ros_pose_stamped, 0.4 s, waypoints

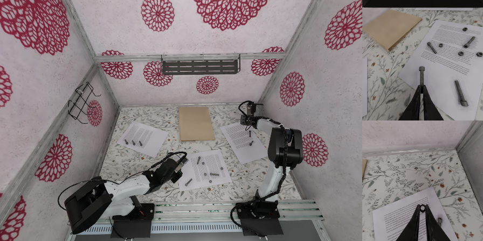R 526 -368 90, 69 -8 -72, -12 -99 0, 12. L 208 76 62, 57 -49 -66, -75 -63 -18, 7. Camera -125 61 880, 63 0 -77, -1 -100 -1
right_pose: {position: {x: 0.5263, y: -0.3682, z: 0.0897}, orientation: {x: 0.925, y: -0.054, z: 0.374, w: 0.022}}
right_gripper: {position: 0.0120}
left_pose: {position: {x: 0.2076, y: 0.0763, z: 0.0619}, orientation: {x: 0.811, y: -0.418, z: 0.398, w: 0.096}}
left_gripper: {position: 0.0065}

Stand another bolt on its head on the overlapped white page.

right_pose: {position: {x: 0.5255, y: -0.3587, z: 0.0330}, orientation: {x: 0.916, y: -0.048, z: 0.399, w: 0.019}}
right_gripper: {position: 0.0000}
left_pose: {position: {x: 0.2612, y: 0.1531, z: 0.0867}, orientation: {x: 0.755, y: -0.578, z: 0.266, w: -0.158}}
left_gripper: {position: 0.0000}
